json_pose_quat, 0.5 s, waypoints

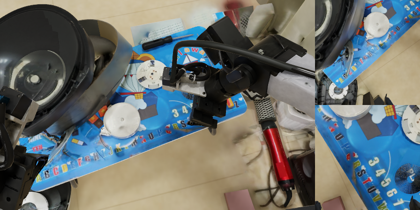R 320 -88 126, 10 37 -92, 95 -32 -2, 92. L 210 217 286, 41 -25 -88, -50 -87 1, 34. Camera 108 30 703, 36 -5 -93, -15 -99 0
{"right": {"position": [0.320, -0.088, 0.126], "rotation": [0.124, -0.797, -0.571, -0.152], "gripper": 0.092}, "left": {"position": [0.210, 0.217, 0.286], "rotation": [0.070, 0.937, -0.250, 0.235], "gripper": 0.034}}

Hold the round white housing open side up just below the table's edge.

{"right": {"position": [0.336, -0.010, 0.092], "rotation": [0.159, -0.670, -0.712, -0.138]}, "left": {"position": [0.193, 0.183, 0.283], "rotation": [0.081, 0.919, -0.305, 0.236]}}
